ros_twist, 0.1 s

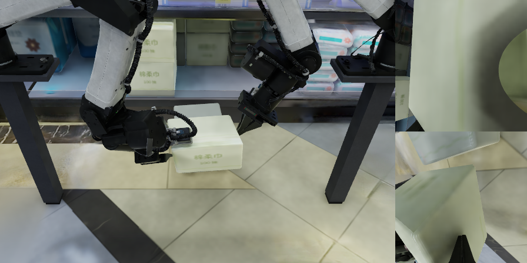R 23 -108 -183, -8 53 -84, -20 -84 -51, 0. L 5 70 -204, 59 -52 -62, -75 -7 -66, 60. Camera -631 9 361, 77 -2 -64, -1 -100 1

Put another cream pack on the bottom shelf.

right_twist: {linear: {x: 0.109, y: -0.067, z: 0.097}, angular: {x: 0.00, y: -0.21, z: -0.10}}
right_gripper: {position: 0.000}
left_twist: {linear: {x: 0.119, y: -0.026, z: 0.111}, angular: {x: 0.11, y: -0.18, z: -0.09}}
left_gripper: {position: 0.060}
